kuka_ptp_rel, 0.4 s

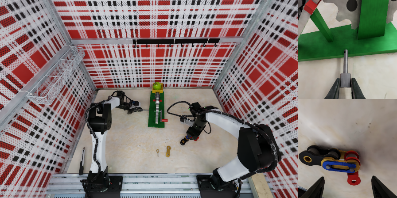R joints 15 96 61 -58 -1 -32, 261 -235 65, -5 2 -100, 73 -69 -5, 75. L joints -3 138 100 -37 60 90, 474 128 47, 6 -87 -48, -97 7 -25, 18. Camera -50 52 806, 64 0 -77, -1 -100 -1

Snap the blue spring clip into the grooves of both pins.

R: PTP_REL {A1 -1.14, A2 -1.16, A3 -1.91, A4 1.62, A5 0.79, A6 -5.12}
R: GRIP(73.8)
L: GRIP(2.6)
